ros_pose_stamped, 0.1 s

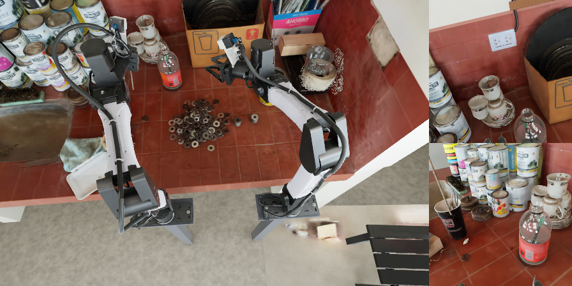R 423 28 311, 49 86 -17, 86 -50 -7, 43. L 428 280 414, 99 -12 -11, -14 -97 -22, 3. Camera -198 44 902, 47 -1 -88, -5 -100 -2
right_pose: {position: {x: 0.4227, y: 0.0277, z: 0.3109}, orientation: {x: -0.676, y: -0.361, z: -0.543, w: 0.343}}
right_gripper: {position: 0.0432}
left_pose: {position: {x: 0.4285, y: 0.2804, z: 0.4138}, orientation: {x: -0.733, y: 0.126, z: -0.668, w: 0.036}}
left_gripper: {position: 0.0030}

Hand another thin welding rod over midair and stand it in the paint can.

right_pose: {position: {x: 0.4057, y: 0.0595, z: 0.3458}, orientation: {x: -0.629, y: -0.391, z: -0.556, w: 0.377}}
right_gripper: {position: 0.0440}
left_pose: {position: {x: 0.4175, y: 0.2425, z: 0.4156}, orientation: {x: -0.725, y: 0.154, z: -0.669, w: -0.052}}
left_gripper: {position: 0.0000}
